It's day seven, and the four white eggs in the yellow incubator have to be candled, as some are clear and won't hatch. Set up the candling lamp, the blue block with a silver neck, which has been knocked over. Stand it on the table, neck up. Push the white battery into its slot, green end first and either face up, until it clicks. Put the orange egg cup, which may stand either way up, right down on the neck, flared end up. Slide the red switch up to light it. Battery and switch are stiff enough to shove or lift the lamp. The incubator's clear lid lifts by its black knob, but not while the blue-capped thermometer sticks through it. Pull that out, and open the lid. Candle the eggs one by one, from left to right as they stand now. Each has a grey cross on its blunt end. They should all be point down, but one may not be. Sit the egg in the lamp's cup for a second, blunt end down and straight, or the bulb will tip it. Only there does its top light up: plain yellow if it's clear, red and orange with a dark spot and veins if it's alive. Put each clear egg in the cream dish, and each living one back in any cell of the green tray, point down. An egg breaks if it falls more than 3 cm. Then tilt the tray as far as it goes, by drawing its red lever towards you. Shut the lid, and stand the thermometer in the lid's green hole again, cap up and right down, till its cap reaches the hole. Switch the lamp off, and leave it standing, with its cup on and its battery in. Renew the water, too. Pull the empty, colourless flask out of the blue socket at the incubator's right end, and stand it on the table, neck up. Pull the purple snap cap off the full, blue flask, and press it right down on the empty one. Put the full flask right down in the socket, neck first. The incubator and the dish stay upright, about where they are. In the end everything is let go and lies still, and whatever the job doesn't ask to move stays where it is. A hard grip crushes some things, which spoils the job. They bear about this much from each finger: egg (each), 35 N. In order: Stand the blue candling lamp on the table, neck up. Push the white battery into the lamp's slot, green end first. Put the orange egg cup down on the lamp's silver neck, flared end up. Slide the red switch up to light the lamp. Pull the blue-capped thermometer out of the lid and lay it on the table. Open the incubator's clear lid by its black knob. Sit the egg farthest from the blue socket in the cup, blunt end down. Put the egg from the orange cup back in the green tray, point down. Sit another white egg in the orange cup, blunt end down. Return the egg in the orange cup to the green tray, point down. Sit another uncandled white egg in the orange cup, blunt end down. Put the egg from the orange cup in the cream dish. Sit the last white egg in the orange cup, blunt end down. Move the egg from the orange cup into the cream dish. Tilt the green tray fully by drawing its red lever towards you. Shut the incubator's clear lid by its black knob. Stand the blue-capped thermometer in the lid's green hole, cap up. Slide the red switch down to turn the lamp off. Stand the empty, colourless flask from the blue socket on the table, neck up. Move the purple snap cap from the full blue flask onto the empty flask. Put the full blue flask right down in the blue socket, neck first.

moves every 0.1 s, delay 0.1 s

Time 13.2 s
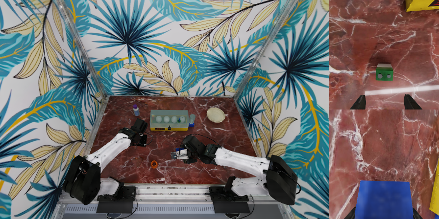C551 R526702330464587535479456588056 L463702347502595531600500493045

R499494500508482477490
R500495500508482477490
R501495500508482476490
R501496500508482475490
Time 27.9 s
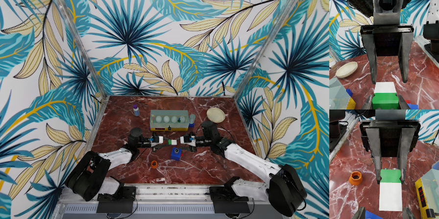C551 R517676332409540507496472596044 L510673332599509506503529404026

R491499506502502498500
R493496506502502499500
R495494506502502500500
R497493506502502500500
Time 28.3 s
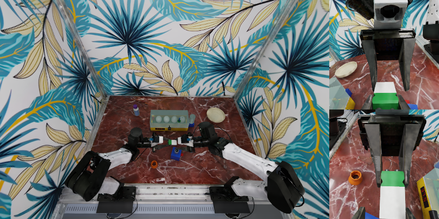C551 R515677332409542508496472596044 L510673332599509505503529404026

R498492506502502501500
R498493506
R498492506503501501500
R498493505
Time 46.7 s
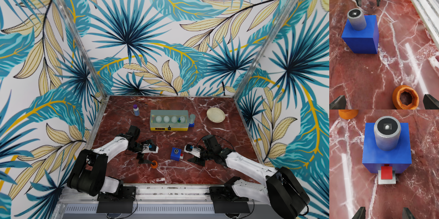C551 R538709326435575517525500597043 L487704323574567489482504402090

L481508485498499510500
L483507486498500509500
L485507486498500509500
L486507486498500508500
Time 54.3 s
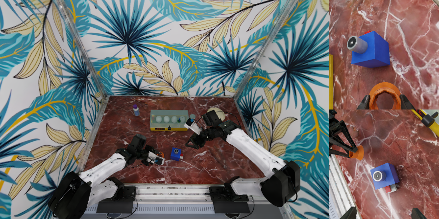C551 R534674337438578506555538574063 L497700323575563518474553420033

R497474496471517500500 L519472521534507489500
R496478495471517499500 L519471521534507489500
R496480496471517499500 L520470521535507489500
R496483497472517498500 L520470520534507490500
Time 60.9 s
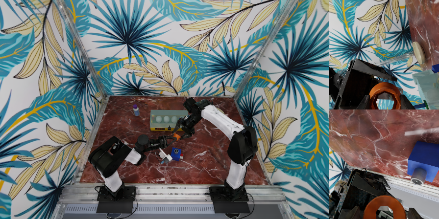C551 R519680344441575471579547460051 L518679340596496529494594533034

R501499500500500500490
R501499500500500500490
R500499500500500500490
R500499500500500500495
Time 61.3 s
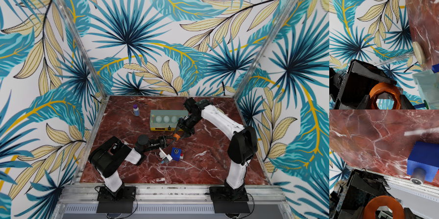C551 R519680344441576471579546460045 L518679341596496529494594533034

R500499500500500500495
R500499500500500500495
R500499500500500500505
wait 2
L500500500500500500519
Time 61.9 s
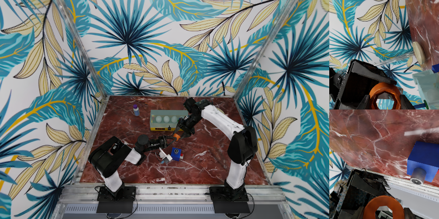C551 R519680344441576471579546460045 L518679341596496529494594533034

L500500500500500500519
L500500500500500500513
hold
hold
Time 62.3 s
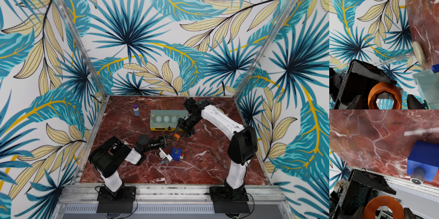C551 R519680344441576471579546460045 L518679341596496529494594533052

hold
L488500496
L477501493
R500500498508497500500 L465503490498500500500
R501501495515493500500 L461505487497501501500
R502502493522490499500 L469508487489502501500
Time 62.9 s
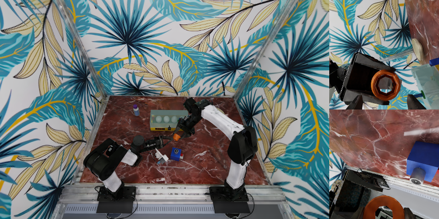C551 R519681343442577472580547463045 L509679340595496532493594533052

R502500493526488500500 L477511488482503501500
R502500496528487500500 L487518490474504502500
R502501499529487500500 L491525493468504504500
R502503500529487500500 L494528494465503504500
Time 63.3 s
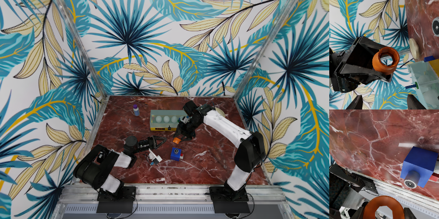C551 R520681339446582483584552483045 L503679338595499530494598521052

R502503500530487500500 L495527495464502504500
R501502501530487500500 L496525497464502504500
R500501502531487500500 L496523499465502504500
R500501503531487500500 L495523499465501504500
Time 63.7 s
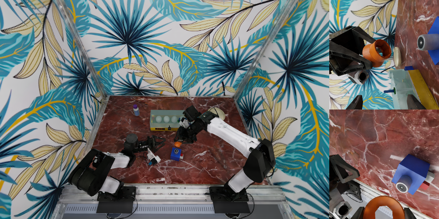C551 R521682336449586495586551507045 L502683338596510527491599493052

R500501503531488500500 L495524497464501504500
R500500504531488500500 L495524495464502504500
R499498505531488501500 L495522495464502504500
R498497505531488501500 L495521495465502503500
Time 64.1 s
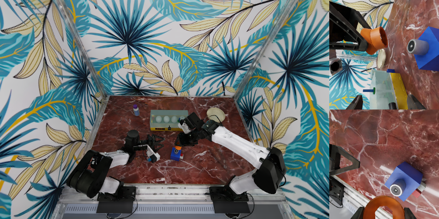C551 R522684333450586510584545530045 L501688339595521523488593465052

R498497505531488501500 L495522493464502503500
R498497505531488501500 L495523492464502503500
R498496505532488501500 L495524492463502503500
R497495506532489502500 L494525492463502503500
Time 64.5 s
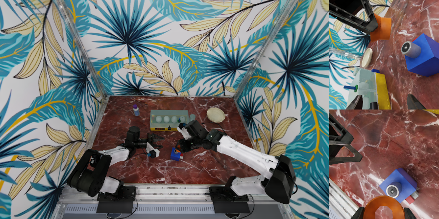C551 R523685330449583523579535551045 L500691339594528516486580442052

R497494505532489502500 L494524491463502503500
R496493506532489502500 L494523490463502503500
R496492506532489502500 L495521489463502503500
R495496507530490503500 L496517488471502502500
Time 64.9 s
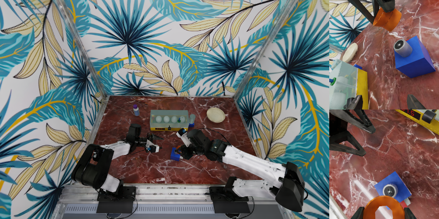C551 R523686328446576535571519568045 L499695340593535507483561422052

R494500508528491503500 L497513488479502501500
R493499509523494503500 L497510488485502500500
R492497511517496504500 L498507491489501499500
R492494512513499505500 L498506493491501499500
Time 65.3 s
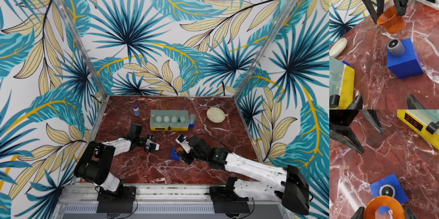C551 R523690328444571543564505577045 L498697339593538503482551416052

R493496511509500506500 L499505493492501498500
R494500509507501505500 L499505494493501499500
R495503508506501504500 L499503496496501499500
R495504508505501503500 L499502497
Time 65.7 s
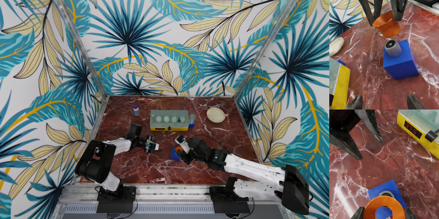C551 R522690329442568545563503577045 L498698337593537500482546413052

R496502507505501503500
R496499507505501503500
R497497506505501503500
R498497506505501503500
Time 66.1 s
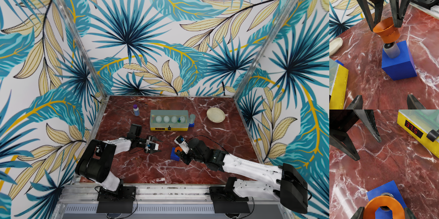C551 R521691329442567545563503578045 L498698337593536499482545413052

R498498505504501503500
R498498505504501503500
R498497505504501502500
R498496504503501502500
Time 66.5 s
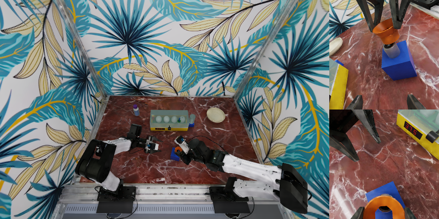C551 R521692330441566547563502577045 L498698337593536499482545413052

R499496503
hold
hold
hold
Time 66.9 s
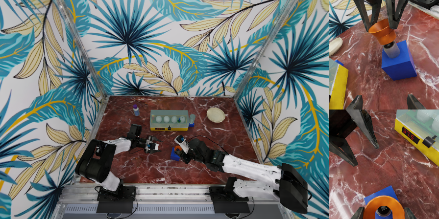C551 R520691331440564549564501577045 L498698337593536499482545413052

hold
R501504500
R502506500
R502508500500500501500
R501507500
R499505500
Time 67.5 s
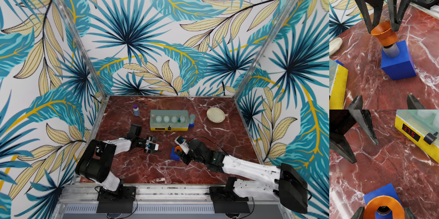C551 R521693330441564549564501577045 L498698337593536499482545413052

R498503501
R498504501
R498505501
R497506501
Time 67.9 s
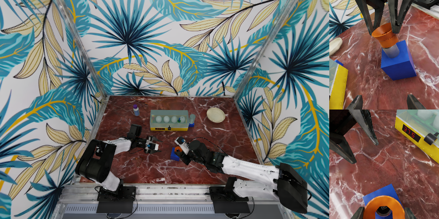C551 R521693331439562549564501577045 L498698337593536499482545413052

R497506501
R497507502
R498507501
R498506501
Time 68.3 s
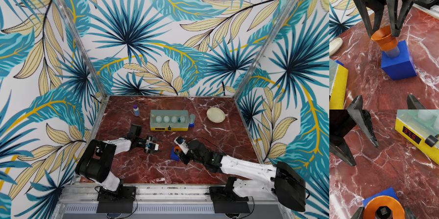C551 R519694331439562549564501577045 L498698337593536499482545413052

R499505500497500497500
R500505500497500496500
R500504500496500496500
R500503500496500495500
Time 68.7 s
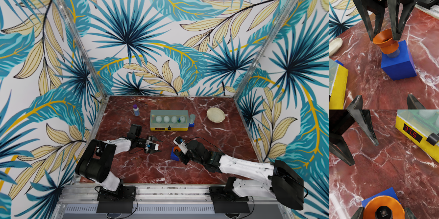C551 R519695331440563549564501577045 L498698337593536499482545413052

R500503500496500495500
R500503500496500495500
R500503500495500495500
R500503500495500494500
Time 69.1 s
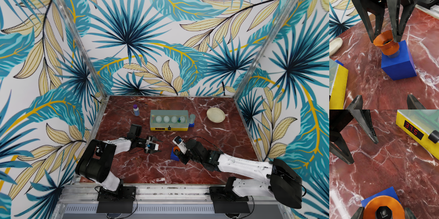C551 R519696332442566547564500577045 L498698337593536499482545413052

R501503499495500494500
R501504499495500494500
R502505499496500495500
R502506499496500495500
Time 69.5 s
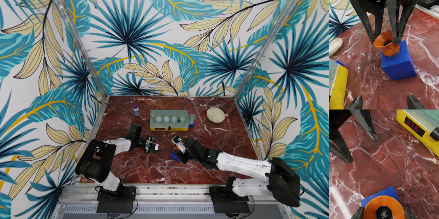C551 R519696332445570546564500577045 L498698337593536499482545413052

R502506499496500496500
R502506499496500496500
R502506498497500496500
R502506498497500497500
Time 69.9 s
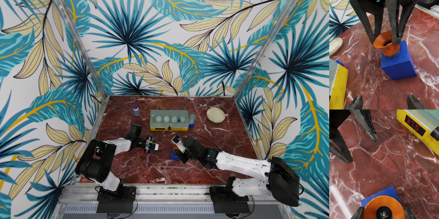C551 R519696332445570545564500577045 L498698337593536499482545413052

R502506498497500497500
R502506499497500497500
R502506498497500497500
R502506498497500497500
R502505498498500498500
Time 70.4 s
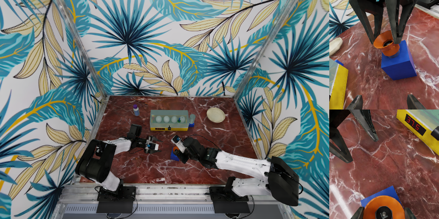C551 R519696332446571545564500577045 L498698337593536499482545413052

R503505498498500498500
R503505498
R502505498
R502505498498500498519 L506505498493501501538
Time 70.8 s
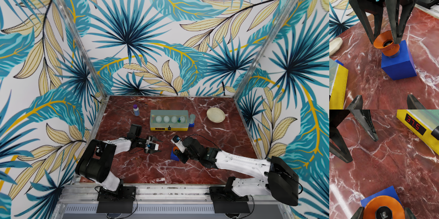C551 R519696332446571545564500577045 L498698337593536499482545413052

R503505498498500498519 L511510496486503502538
R506492494500500500513 L516513496481504503521
R507474492503500505500 L518510497479505503500
R514464490505496507500 L518508496478504503500
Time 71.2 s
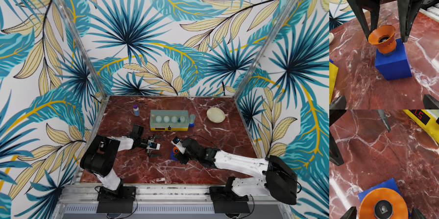C551 R521698330449575542563499577063 L501704336592539492478532408090

R521462489505494508500 L517509494476504503500
R523479489505486508500 L517510492475504503500
R523497490504480507500 L517509492474505503500
R519517490504474507500 L513502493480504501500
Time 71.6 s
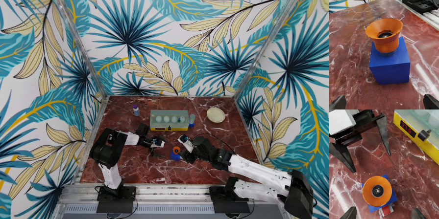C551 R530689329441568544560500580063 L505709336589541481474512404090

R512521489505471508500 L509496493487503499500
R501511490507474509500 L505492492491502498500
R493503492509477511500 L504491494494501497500
R490499495509481511500 L504491495495502497500
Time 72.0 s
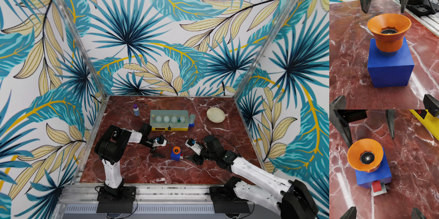C551 R536699328433567531545503589063 L506710336588541477473504404090

R493503496508484510500 L504491495496502497500
R495503498507487508500 L504493496497502498500
R495500499508488508500 L503494499
R494498499508489508500 L502496500
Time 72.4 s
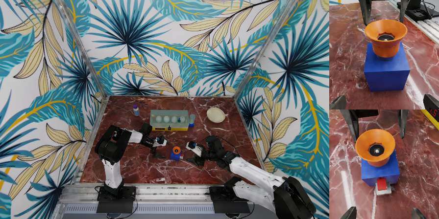C551 R537703327427564525535504594064 L507709334589538474472501404090

R495497499507491507500 L501498501
R496498499506491506500
R496498499506492506500
R497499499505493506500
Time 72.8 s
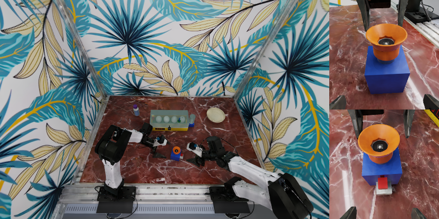C551 R537705327424562522530503595064 L508708334589538474472501404090

R496497498505494505500
R495494499505495505500
R494493499505496504500
R495493499504496504500
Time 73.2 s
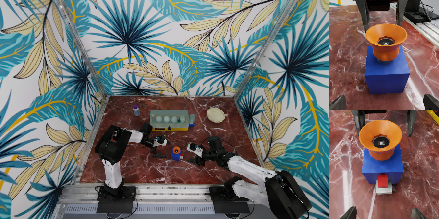C551 R537706327423560521528502596064 L508708334589538474472501404090

R496494498503497504500
R496495498503497504500
R497496499503498503500
R498496500502498502500
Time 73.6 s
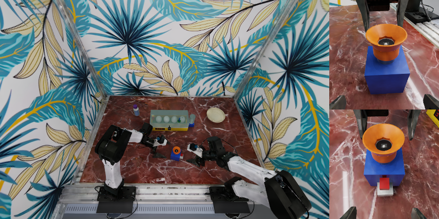C551 R536706326421558520526501597064 L508708334589538474472501404090

R498496501
R499497501
R499497501
R500498501
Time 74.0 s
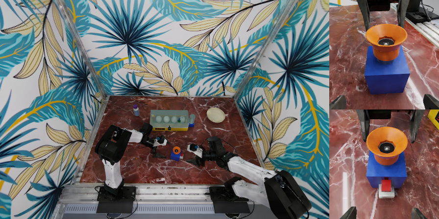C551 R536705326420557520524501597064 L508708334589538474472501404090

R500498501
hold
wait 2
R500500501500501500495 L503501499
R500499501500501500495 L506502498500499500500
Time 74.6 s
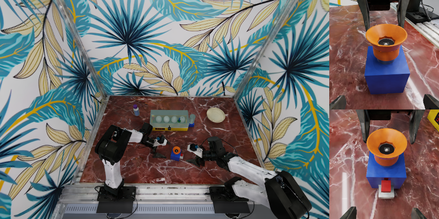C551 R536705326420557520524500597062 L508708334589538474472500404090

R500500501500501500490 L508503497
R500500501500501500490 L508505496
R494504502500500500490 L508507496
R489508503500500500490 L508507496500497501500
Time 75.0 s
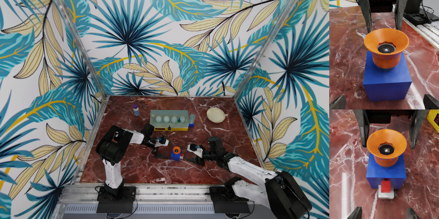C551 R536704327420557520524500597048 L511708333589537473471501404090

R485512505500500499490 L508508496500497501500
R483513506500501499490 L508508496500497501500
R484511508501502500491 L508506499
R486508510502502501495 L507506499
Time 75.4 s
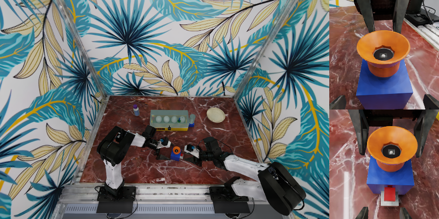C551 R531709326420558517522502597033 L514709332589537474472501404090

R488505510503503501500 L505507499
R492502509503502501500 L504509498499497501500
R495499507503502501500 L505510497499497501500
R498499505 L504511497499497502500
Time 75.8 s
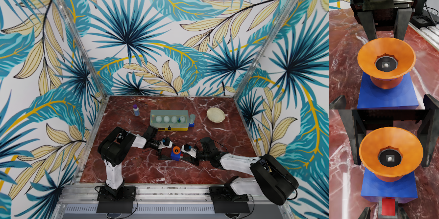C551 R529710328420557518523501597032 L516709331590536476473502404090

R498500504 L505511497499498502500
R499501503 L505512497499498502500
R499502502 L503513497498498502500
R499502501 L500513497498498502500
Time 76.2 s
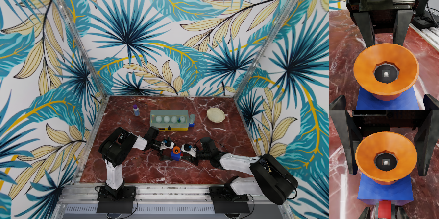C551 R528710329420556520524500597032 L519709330590536476473502404090

L498512499499498502500
L497511499499498502500
L497511498499498502500
L497511498499498502500
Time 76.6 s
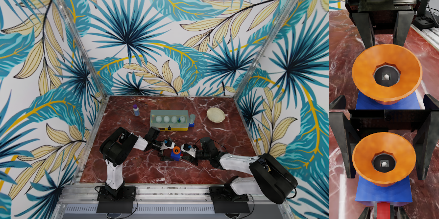C551 R528710329420557521525499597032 L519710331590536477474502403090

L498510498
L499505500
hold
hold
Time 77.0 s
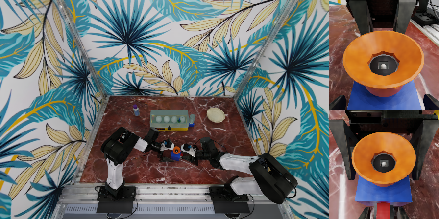C551 R528710329420557521525499597032 L518712330590537478475501403090

hold
hold
R501501499499500500492 L500500499499500500492
R501501499499500500492 L500500499499500500492
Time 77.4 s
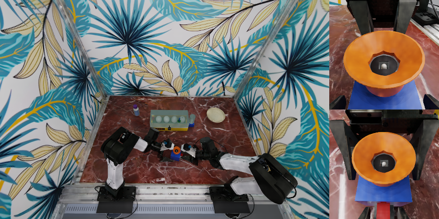C551 R528710329420557521525499597028 L518712330590537478476501403087

R501501499499500500484 L500500499500500500484
R501501499499500500485 L500500500500500500484
R501501499499500500487 L500499500500501500484
R501501499499500500490 L500499500500500500484
